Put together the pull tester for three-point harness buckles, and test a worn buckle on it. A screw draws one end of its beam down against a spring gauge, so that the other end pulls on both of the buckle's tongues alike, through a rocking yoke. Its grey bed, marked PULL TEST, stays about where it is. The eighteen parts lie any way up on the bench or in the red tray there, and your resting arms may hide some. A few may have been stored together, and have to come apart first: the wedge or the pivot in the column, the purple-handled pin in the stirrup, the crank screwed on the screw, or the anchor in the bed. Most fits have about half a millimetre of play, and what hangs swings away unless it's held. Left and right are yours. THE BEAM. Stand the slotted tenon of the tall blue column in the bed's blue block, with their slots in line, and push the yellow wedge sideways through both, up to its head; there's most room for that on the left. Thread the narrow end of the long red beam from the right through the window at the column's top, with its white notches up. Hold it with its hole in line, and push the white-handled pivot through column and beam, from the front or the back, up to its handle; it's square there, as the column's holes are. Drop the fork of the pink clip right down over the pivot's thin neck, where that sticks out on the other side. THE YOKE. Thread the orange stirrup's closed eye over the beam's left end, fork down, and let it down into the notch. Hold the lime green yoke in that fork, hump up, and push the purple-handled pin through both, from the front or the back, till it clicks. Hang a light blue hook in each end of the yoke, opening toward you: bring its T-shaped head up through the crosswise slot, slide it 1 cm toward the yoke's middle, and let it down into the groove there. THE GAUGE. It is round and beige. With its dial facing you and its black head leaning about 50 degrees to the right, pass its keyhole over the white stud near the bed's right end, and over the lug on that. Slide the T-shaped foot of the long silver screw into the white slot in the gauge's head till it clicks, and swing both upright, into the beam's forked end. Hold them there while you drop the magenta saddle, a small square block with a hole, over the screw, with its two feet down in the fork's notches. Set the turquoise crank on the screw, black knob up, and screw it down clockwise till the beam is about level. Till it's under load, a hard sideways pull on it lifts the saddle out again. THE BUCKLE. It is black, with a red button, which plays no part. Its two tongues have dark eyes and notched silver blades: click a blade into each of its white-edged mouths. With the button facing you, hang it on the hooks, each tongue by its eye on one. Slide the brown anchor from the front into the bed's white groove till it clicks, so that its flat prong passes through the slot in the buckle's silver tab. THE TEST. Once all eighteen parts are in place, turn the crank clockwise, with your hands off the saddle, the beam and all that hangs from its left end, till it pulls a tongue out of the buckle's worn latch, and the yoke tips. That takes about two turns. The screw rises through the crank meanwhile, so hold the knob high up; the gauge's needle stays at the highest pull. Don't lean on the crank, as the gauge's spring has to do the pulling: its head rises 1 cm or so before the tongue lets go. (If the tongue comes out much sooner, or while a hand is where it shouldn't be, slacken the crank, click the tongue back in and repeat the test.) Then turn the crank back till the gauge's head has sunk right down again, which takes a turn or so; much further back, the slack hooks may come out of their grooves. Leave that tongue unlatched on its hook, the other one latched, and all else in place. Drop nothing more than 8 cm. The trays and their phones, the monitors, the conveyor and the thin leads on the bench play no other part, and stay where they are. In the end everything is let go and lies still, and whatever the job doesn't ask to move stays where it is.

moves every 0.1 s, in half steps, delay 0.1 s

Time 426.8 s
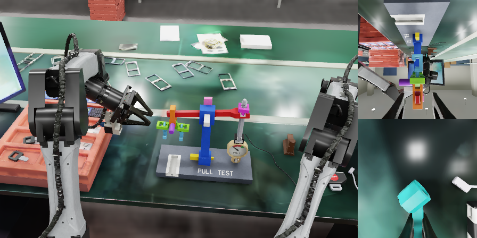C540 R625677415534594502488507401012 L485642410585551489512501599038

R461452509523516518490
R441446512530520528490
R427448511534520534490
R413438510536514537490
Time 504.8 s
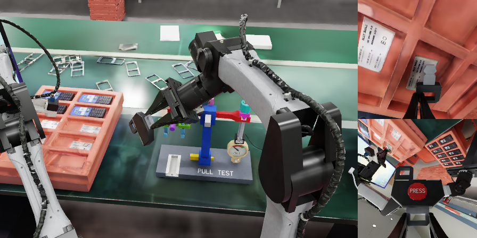C540 R487616378419559494541549423030 L390663416503600498531497405005

L496484502504500504495
L498490502
hold
L498504500
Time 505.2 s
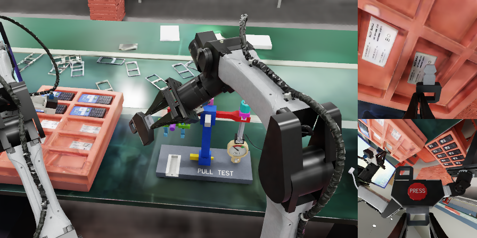C540 R487616378419559494541549423030 L390660416501600500531499405005

L498506500
L500506500
L500506502
L500504502
L500504500
L500504500
L500504500
L500504500
hold
L501488510510488499495
L501472520520474499495
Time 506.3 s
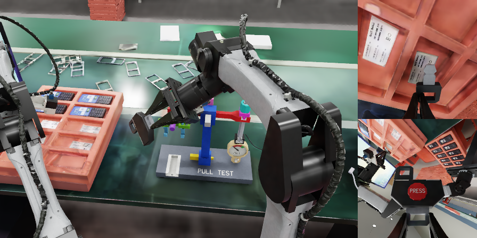C540 R487616378419559494541549423030 L390660416501600500531499405005

L508448525532466496495
L512428527540460495495
L521418519545458489495
L525418514545458483495
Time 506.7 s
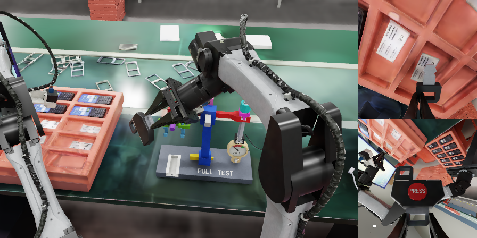C540 R487616378419559494541549423030 L393651417501599515547513413005

L532432504544460475495
L536444498542462469495
L547460493541466463495
L551466491541470461495
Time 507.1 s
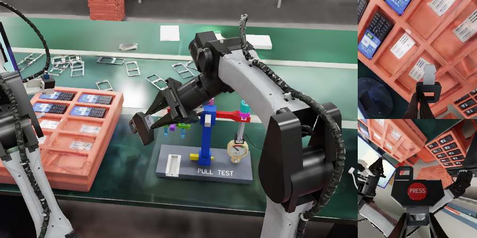C540 R487616378419559494541549423030 L399644413508595529562518424005

L559476488539474457495
L565482488539478455495
L569490487539482455495
L573494489539486455495
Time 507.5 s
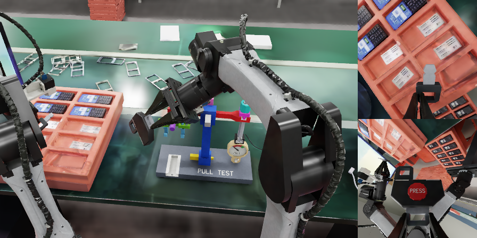C540 R487616378419559494541549423030 L410643405522588543574514434005

L554490502535490464495
L552490504534496466495
L556494500536498466495
L557500494532500468495
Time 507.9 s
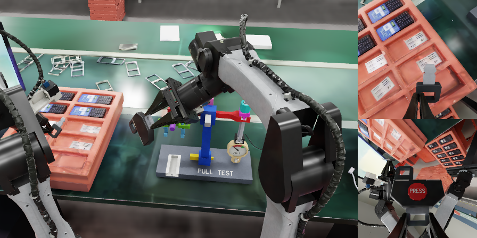C540 R487616378419559494541549423030 L420646401533578553578509438005

L565498490534504470495
L566492497536506472495
L571496493536508474495
L575494491538514477495
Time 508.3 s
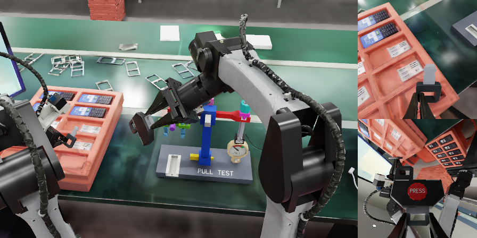C540 R487616378419559494541549423030 L431649395543567561579505439005

L575494491539518481495
L573492493537518482495
L575488491539522487495
L579484491541526489495
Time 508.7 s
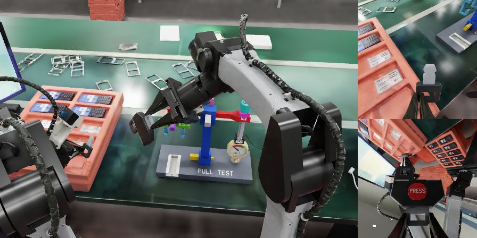C540 R487616378419559494541549423030 L442652390552555565575508434005

L562480498537524492495
L562476498538526495495
L564472498540528497495
L575470493544532501495
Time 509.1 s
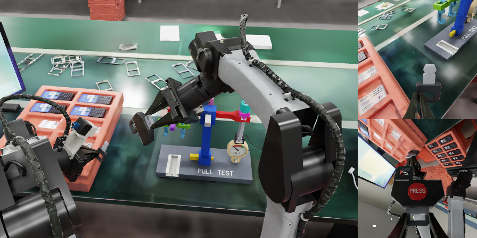C540 R487616378419559494541549423030 L455652387561544566565520426005

L575464495546534503495
L566456498548534505495
L562454500546532505495
L560458496538530503495
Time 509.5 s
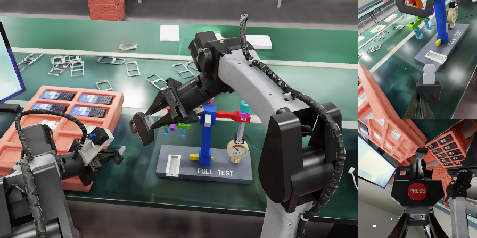C540 R487616378419559494541549423030 L464649385569536563553536423005

L555464492532528502495
L543470493522522499495
L528474496510512497495
L518474495502506494495
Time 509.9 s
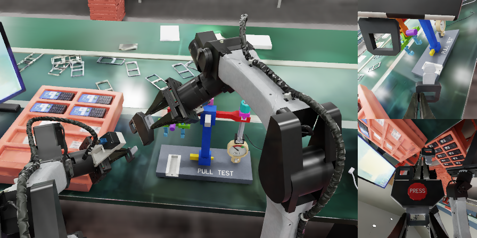C540 R487616378419559494541549423030 L472645383575530559543546422005

L516472495500502494495
L514472497498502494495
L516470497500502496495
L516468499502504498495
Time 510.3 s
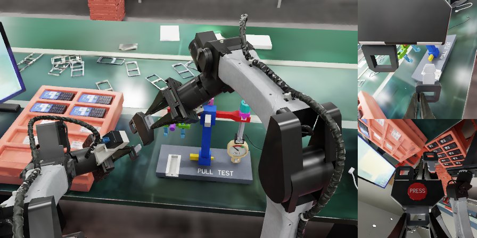C540 R487616378419559494541549423030 L474642381576529558542547422005

L510472503
L503476508
L499482512
L499482512
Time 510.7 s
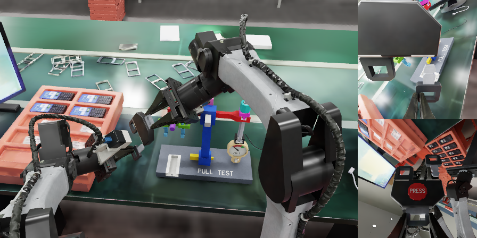C540 R487616378419559494541549423030 L476641381577529557541547422005

L499482512
L499482512
L499486510
L500492506
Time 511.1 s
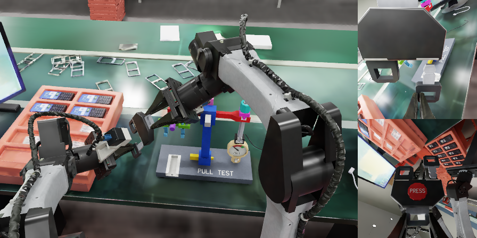C540 R487616378419559494541549423030 L475639382577528558541547422005

L500496502
L500496502
hold
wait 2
L502496500
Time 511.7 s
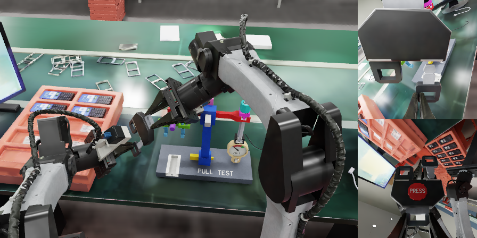C540 R487616378419559494541549423030 L475639382577528558541547422005

L502496500500498500495
L504494498
L504492498502498500495
L502492498
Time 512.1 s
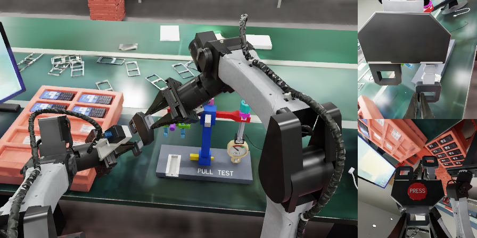C540 R487616378419559494541549423030 L476638382577528557541547422005

L500496500
hold
hold
L500500500
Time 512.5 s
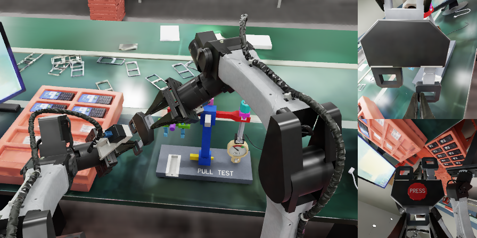C540 R487616378419559494541549423030 L476638382577527558542547422005

hold
L500498500
hold
L500498498
hold
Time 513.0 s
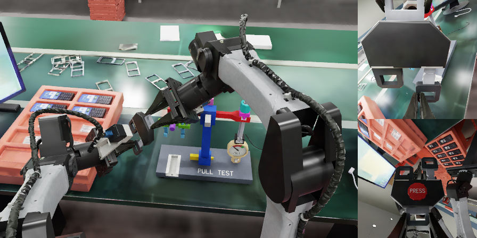C540 R487616378419559494541549423030 L476638382576527558542548423006

hold
L502500498
L502498498
L502498498
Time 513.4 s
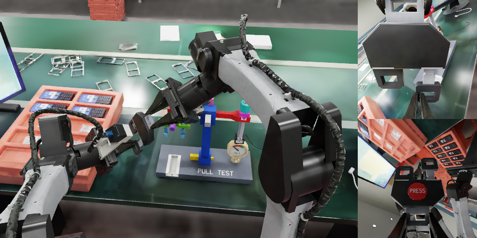C540 R487616378419559494541549423030 L477637382576527559542548423006

L502496498
L502496498
L504496496
L504496496
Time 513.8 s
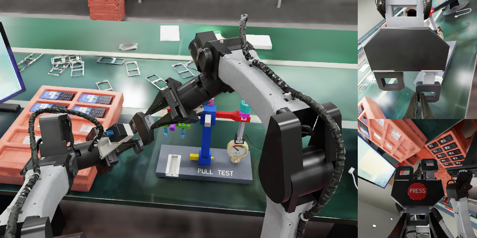C540 R487616378419559494541549423030 L477636382576527559542549423006

L504496496
L502496496
hold
hold
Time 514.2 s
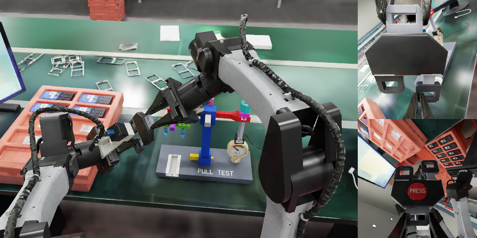C540 R487616378419559494541549423030 L477635381576527559542549423006

hold
hold
R500504502 L504494498498502498495
R502506502500500498490 L508488497
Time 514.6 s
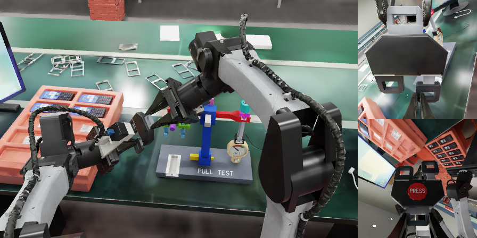C540 R487616378419559494541549423030 L477635381576527558542548423006

R500506502 L508486495
R500506502 L506486494
R500506502 L504490496
R502506502 L506488496
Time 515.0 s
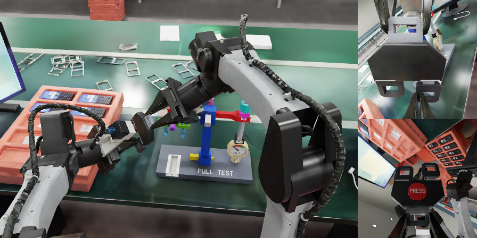C540 R487616378419559494541549423030 L478634381577528558542547423006

R502506502 L506486496
R502506502 L508482497
R502506502 L510478495506506498495
R500506502 L512474495508506499495
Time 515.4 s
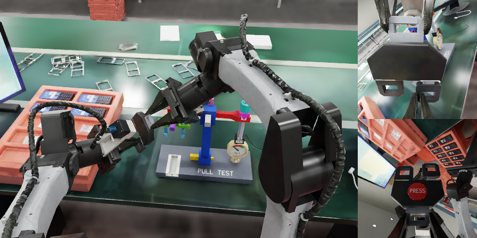C540 R487616378419559494541549423030 L478634380575529559543546422006

R500512506502500496490 L517464491512512495495
R501518508502500494490 L521456489514514495495
R499518510502500494490 L521454489517516493495
R501522512503500492490 L523448488519518493495
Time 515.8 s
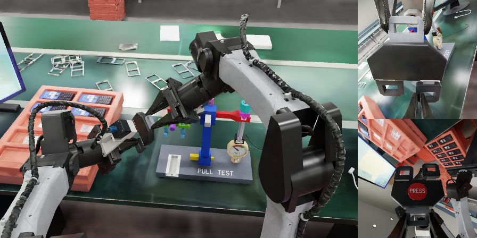C540 R487616378419559494541549423030 L479634380575530559543546422006

R499526514503500490490 L525442486521520491495
R501530514503500490490 L527438484523522492495
R499532516503500490490 L529434482525524492495
R499536516503502490490 L531432480527526490495
R501538518503502488490 L534428478529528490495
R501538518503502488490 L534428478529528490495
R501538518503502488490 L534428478529528490495
R501538518503502488490 L534428478529528490495
R501538518503502488490 L534428478529528490495
R501538518503502488490 L534428478529528490495
R501538518503502488490 L532428478529528490495
R499538518503502488490 L532428478529528490495
R501538518503502488490 L534428478529528490495
R501542520503502486490 L536422474531530490495
R499548522503502486490 L538418473533532488495
R498550524503502486490 L540414473533534488495
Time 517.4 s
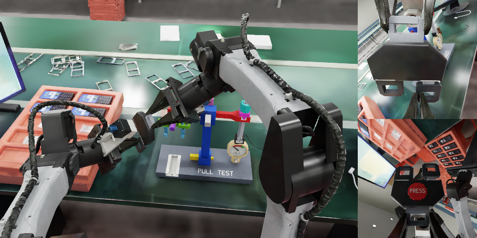C540 R487615378419559494541549423030 L479634380575529559543546422005

R498556526503502484490 L540412471535536488495
R500560528503502482490 L542406469537538486495
R500562528503502482490 L544402465539540487495
R500562528503502482490 L544402465539540487495
R500562528503502482490 L544402465539540487495
R500562528503502482490 L544402465541540487495
R500562528503502482490 L544402465541540487495
R500562528503502482490 L544402465541540487495
R500562528503502482490 L544402465541540487495
R500562528503502482490 L542402465541540487495
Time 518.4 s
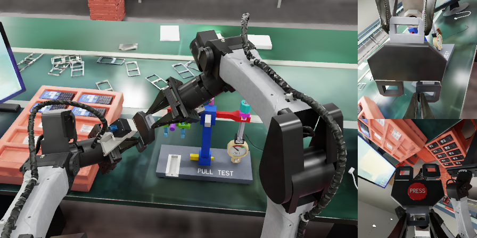C540 R487615378419559494541549423030 L479633380576529559543546422005

R498562528503502482490 L542404465541540487495
R500562528503502482490 L542404465541540489495
R500562528503502482490 L542404465541540489495
R500562528501502482490 L542404465539540489495
R500568530503502480490 L545398461543542487495
R500572532503502478490 L547392457545546487495
R500576532503502478490 L547388455547548485495
R500578534504502476490 L549384451549550485495
R500582536504502476490 L552380449549552485495
R502586536504502474490 L554376446551554483495
R502588536502502474490 L554376444553554484495
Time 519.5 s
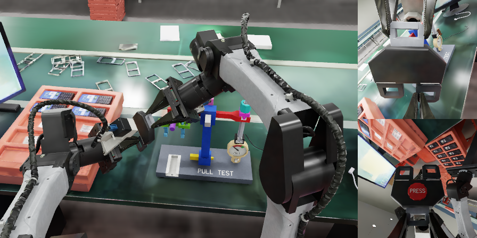C540 R487615378419559495541550423030 L480632380577527558542547422005

R502588536502502474490 L552380445551554485495
R504588536502502474490 L550384445549552485495
R502588536502502474490 L550384445549552485495
R502588536502502474490 L550384445549552485495
R504588536502502474490 L550384445549552485495
R504588536502502474490 L550384445549552485495
R502588536502502474490 L550384445549552485495
R504588536502502474490 L550384445549552485495
R504588536502502474490 L550384445549552485495
R504588536502502474490 L550384445549552485495
R502566528503502480490 L539412457537540488495
R501546522503500486490 L526440466527530492495
R501546522503500486490 L528438466527530492495
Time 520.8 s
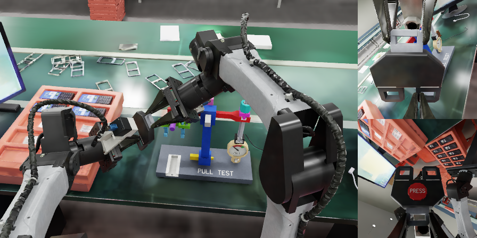C540 R487615378419559494541549423030 L480631380577527558541548423005

R499526514505500492490 L518464477514520495495
R499506510504500498490 L507490486504508496495
R497506510 L507492488504508496495
R498490506506500502490 L498510496496502500495
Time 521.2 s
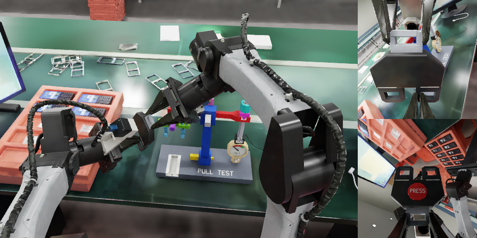C540 R487615377419559494541549423030 L480631379577528558541548422006

R498480504508500507490 L492526503490496501495
R498472500507498509490 L487538507486490501495
R498466498507498511490 L485544509484488503495
R496474500505498508490 L490532505488492501495
R496482500504500504490 L494524504492494501495
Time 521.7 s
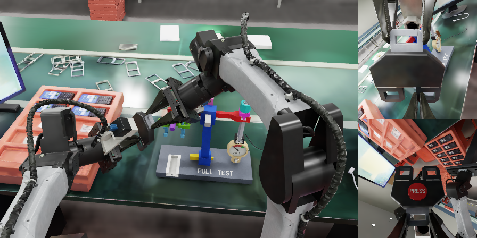C540 R487615377419558494542549424030 L480631379577528558542547422006

R498488500 L496518504496496502495
R498492502502500502490 L498512502498498500495
R500496504 L498510502500500500495
R500500504502500500490 L500504502502502500495
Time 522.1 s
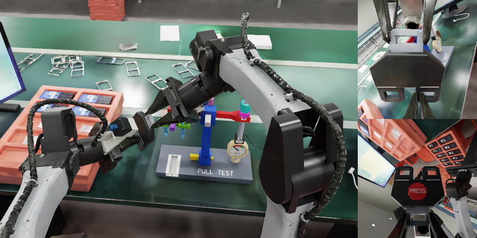C540 R487615377419559494542549424030 L480631379577528558542547422006

R500504504500502498490 L502498502504504498495
R500504504 L504498502504504498495
R500504506 L504498502504504498495
R502504506 L502498502504504498495
R502504506
R502504506
R502504506
R502504504
R502504502
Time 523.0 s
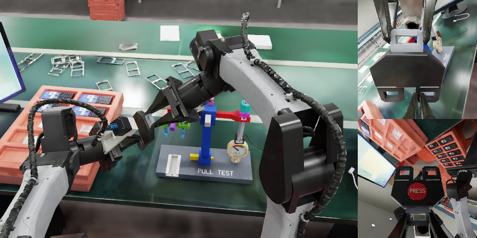C540 R487615378419559495541550424030 L480631380577527558542548422006

R502504502 L502500496
R502506502 L504500496
R500506502 L504500494
R500506502 L502500496
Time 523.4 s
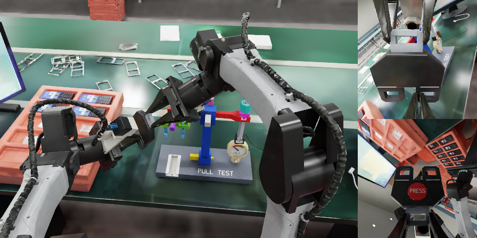C540 R487615378419559495541550423030 L480631380577527558541548423006

R500504502 L502500496
R500504502 L502500496
R500504500 L502500496
L502500496
L502500496
L502500496
hold
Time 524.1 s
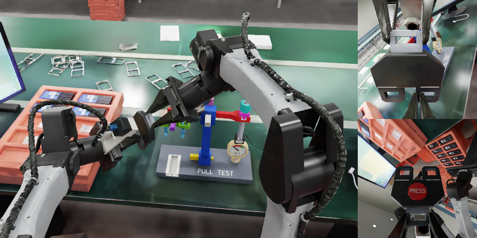C540 R487615377419559494541549423030 L480631380578526557541548422006

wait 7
R500500500 L496512502496496502495
L492520503492494501495
R500498500 L490526505490492503495
R502496500 L489528507490492503495
R502494500 L492520505492494503495
R502496500 L496514504494496502495
R500494500 L498508504496498502495
R500494500 L500504502498500500495
R502496500 L500498502502500500495
R502494500 L500500502500500500514
R500496500 L500500502500500500509
R500494500 L500500502500500500506
R496490496 L491512511496492504500
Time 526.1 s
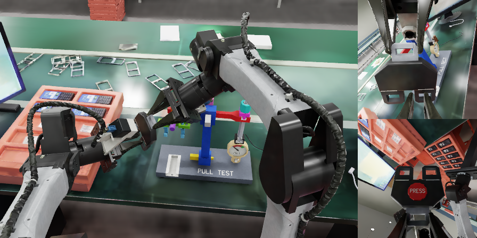C540 R488616378421562496542549424030 L482628377582522553537550422014

R496488494496498506490 L485520519493486508500
R496488494496498506490 L482524523491484507500
R496488494496500506490 L482524523491482507500
R497488492496500506490 L483520521493484508500
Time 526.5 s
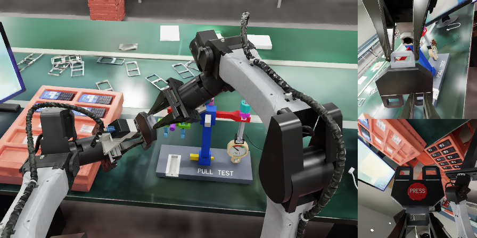C540 R488616379421561496542549424030 L482628378582522553537550422014

R496488494496500506490 L485520519493484508500
R498490494 L487516515494488506500
R498492496 L491512509496492504500
R500496496 L494508506498494502500
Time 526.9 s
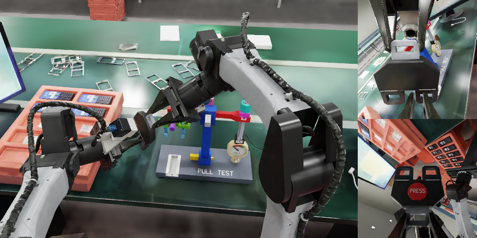C540 R487615378420559495541549423030 L481630379579525557540549423014

hold
hold
hold
hold
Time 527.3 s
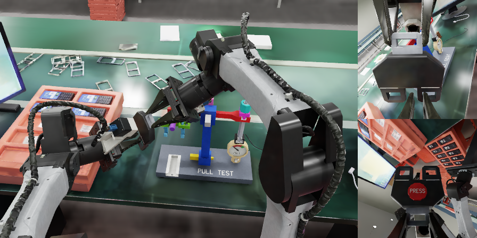C540 R487615378420559494541548423030 L480631380577526558541549423014

hold
L491498491
L481496485
L466492472
L459482459
R500502498516490501490 L477480462504508506533
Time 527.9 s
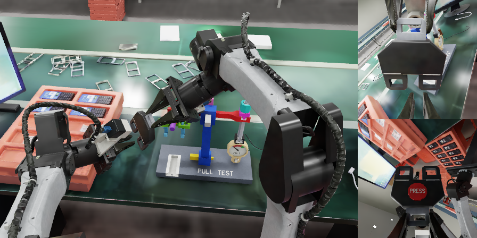C540 R487615378419559495541549423030 L474632379574527561545547424014

R500506498528480502490 L498484468507510511533
R502512498540472503490 L514498475507510513518
R502516500546466503490 L511502481509506515500
R504518500550464503490 L507502490511502517500
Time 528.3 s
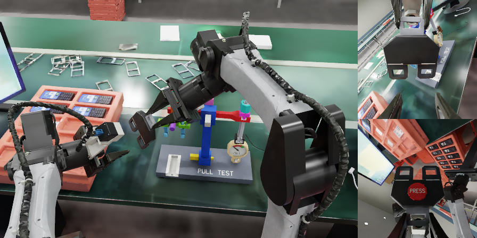C540 R488616376420559494549560436030 L473630375574530561540553425046

R504516502554462504490 L502504494511500519500
R508518503554462504490 L502502496511500517500
R512518505556462504490 L504502494513502517500
R514518507556462504490 L504500494513502517500
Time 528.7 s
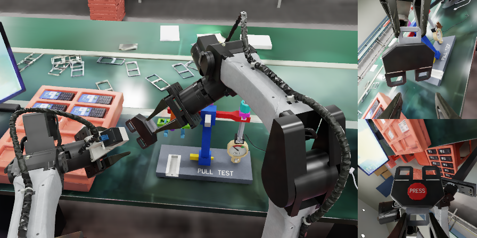C540 R489618376420560494557572461030 L473630375572531562535561429046

R516518507556462504490 L504500494515502517500
R515518509556462504490 L507500492515502515500
R517520509556462504490 L509498493517504513500
R517520509556462504490 L511498493517504513500
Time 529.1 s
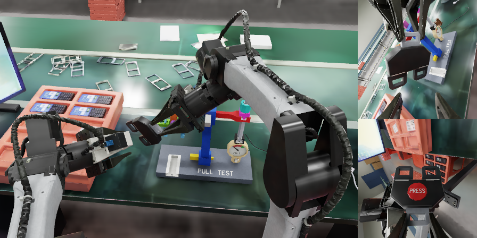C540 R491621376420560494560578485030 L475629373571532563530568433046

R518520507556462504490 L508496495519504513500
R520518507556462504490 L508494495521504513500
R520518507556462504490 L508494495521504513500
R519518509556462504490 L510494495521506513500
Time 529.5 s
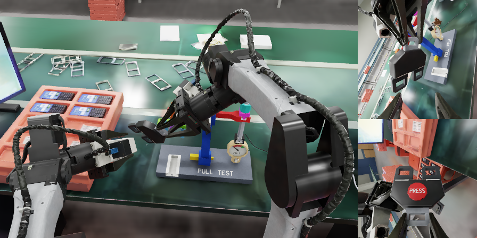C540 R495623377421561496560579514030 L476629372570530564524575438046

R520520507556462504490 L510494495521506513500
R518520505556462504490 L508494495519506513500
R518518505554462504490 L508494495519504513500
R516516505554462504490 L511494491519506513500
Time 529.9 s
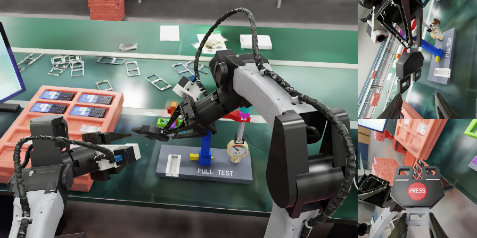C540 R498626377421561497554571545030 L478628371571529564517581444046

R516516505554462504490 L515494489519506511500
R514518503552462504490 L517494487517508509500
R512516501552460504490 L517494485515510509500
R510514499552460504490 L517492485516510507500
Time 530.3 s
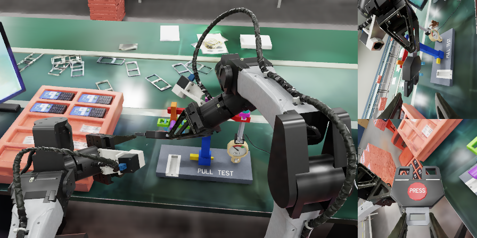C540 R501629378421562498544558569030 L481627368573527562511585449046

R508514499550462503490 L519492483516510507500
R506514494538470505490 L514492497514502505500
R504512494528478504490 L509492513512496503500
R502510496518484503490 L500492526510490503500
